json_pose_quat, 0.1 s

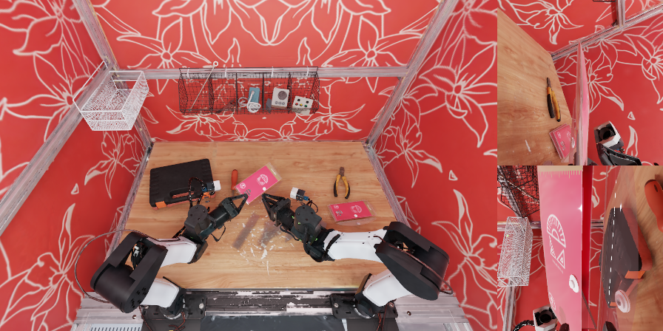R 297 1 173, 76 64 -10, -7 -7 -99, 22. L 297 78 181, 66 -75 1, -32 -27 91, 9. Camera -133 58 875, 64 0 -77, 0 -100 -1
{"right": {"position": [0.297, 0.001, 0.173], "rotation": [0.605, -0.675, 0.311, -0.286], "gripper": 0.022}, "left": {"position": [0.297, 0.078, 0.181], "rotation": [0.597, 0.696, 0.101, 0.385], "gripper": 0.009}}

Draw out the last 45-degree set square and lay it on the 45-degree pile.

{"right": {"position": [0.297, 0.000, 0.169], "rotation": [0.605, -0.676, 0.309, -0.284]}, "left": {"position": [0.294, 0.076, 0.183], "rotation": [0.591, 0.700, 0.088, 0.390], "gripper": 0.005}}
